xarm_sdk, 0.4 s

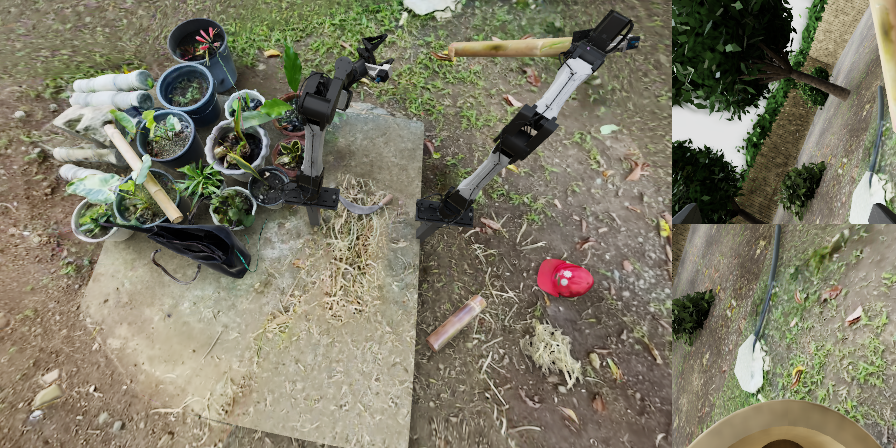R 467 -537 837, 77 -41 -49, -62 -28 -73, 53. L 463 46 746, 62 -74 25, -12 -40 -91, 90. Camera -410 110 1578, 28 3 -96, 13 -99 1
right.set_servo_cartesian([467.1, -537.1, 836.6, -123.7, -28.4, -100.8])
right.set_gripper_position(477)
left.set_servo_cartesian([462.9, 46.3, 745.9, -74.8, -19.5, -145.3])
left.set_gripper_position(808)

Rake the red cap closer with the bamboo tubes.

right.set_servo_cartesian([385.8, -741.3, 797.9, -127.6, -47.1, -110.6])
right.set_gripper_position(111)
left.set_gripper_position(803)
